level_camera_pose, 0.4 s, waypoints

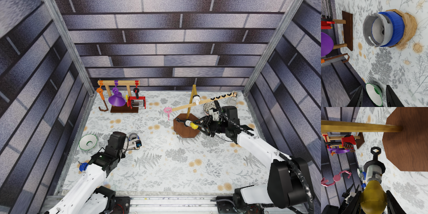R 189 725 464, -74 52 44, 46 86 -24, 38. L -216 768 382, -13 69 71, 16 72 -67, 34. Camera 893, 0 78 63, 100 0 0
R547681366426552544546586476038 L446692345487569571516572433034

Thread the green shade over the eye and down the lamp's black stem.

R548679368427550546546586478000 L418699341438562548527575439035
